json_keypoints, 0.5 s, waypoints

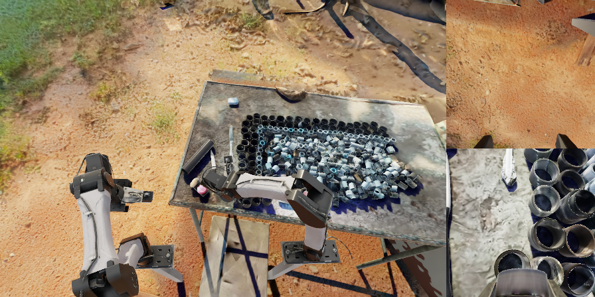R 274 -33 68, 64 -17 -75, -2 -98 21, 39. L 159 350 172, 23 -3 -97, -97 5 -23, 51. Camera -159 25 955, 55 -2 -83, -3 -100 0
{"right": {"points": [197.1, -12.9, 157.8, 274.6, -4.4, 62.0, 273.6, -62.1, 74.2]}, "left": {"points": [132.3, 352.8, 289.3, 124.7, 351.2, 164.3, 194.2, 347.9, 180.6]}}

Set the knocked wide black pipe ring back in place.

{"right": {"points": [235.5, -18.3, 198.8, 266.7, 2.5, 81.4, 286.0, -49.1, 90.7]}, "left": {"points": [132.8, 352.2, 289.4, 124.3, 351.1, 164.4, 194.5, 348.0, 180.5]}}
